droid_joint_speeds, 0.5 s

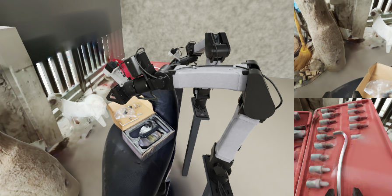R joints -78 75 45 -29 -56 -63, 201 -472 161, 88 -10 -47, -4 -99 13, 23. L joints -18 83 74 -20 0 0, 434 96 277, 83 -25 -50, -30 -95 -2, 27. Camera 235 607 625, 9 -82 -56, -99 -11 0

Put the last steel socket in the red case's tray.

[0.03, -0.17, 0.28, -0.84, -0.06, -0.52, 0.74, 0.00, 0.00, 0.00, 0.00, 0.00, 0.00, 0.69]
